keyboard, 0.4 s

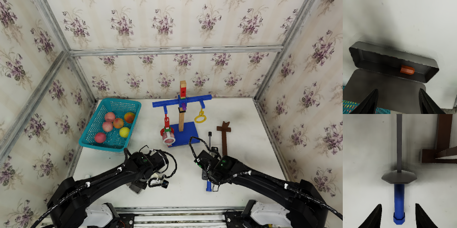R 179 843 303, 4 95 31, 99 0 -13, 45. L -148 834 288, -21 95 23, -35 14 -93, 57. Camera 923, -1 78 63, 100 1 0

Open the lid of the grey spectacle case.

L> a6 f19 s9 k2 e6 j5 x1
